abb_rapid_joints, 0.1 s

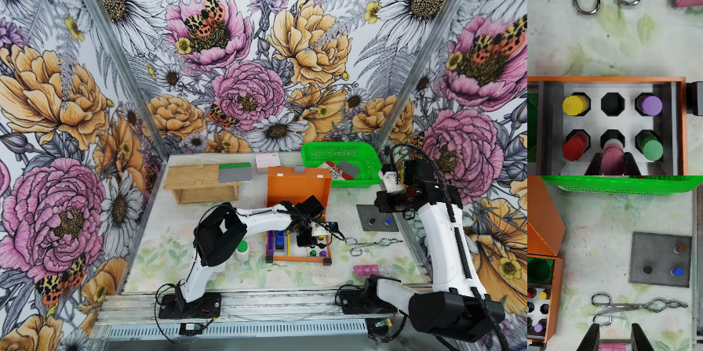R joints -13 64 72 -71 -6 -14, 250 -340 249, 48 1 -88, 4 -100 1, 25. L joints -60 118 85 -33 15 30, 203 -134 68, -2 -48 -88, -100 6 -1, 17. Camera -155 65 881, 65 -2 -76, -2 -100 0
T_ROB_R: MoveAbsJ [-13.2,63.9,72.2,-70.6,-6.4,-13.9], vmax, fine, tool0;
T_ROB_R: g_MoveTo 25.1;
T_ROB_L: MoveAbsJ [-60.0,117.9,85.3,-32.5,15.3,30.2], vmax, fine, tool0;
T_ROB_L: g_MoveTo 17.1;

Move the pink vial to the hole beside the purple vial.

T_ROB_R: MoveAbsJ [-16.8,65.4,73.1,-71.4,-6.0,-12.8], vmax, fine, tool0;
T_ROB_R: g_MoveTo 25.4;
T_ROB_L: MoveAbsJ [-61.3,117.1,90.2,-36.1,14.4,29.2], vmax, fine, tool0;
T_ROB_L: g_MoveTo 0.0;
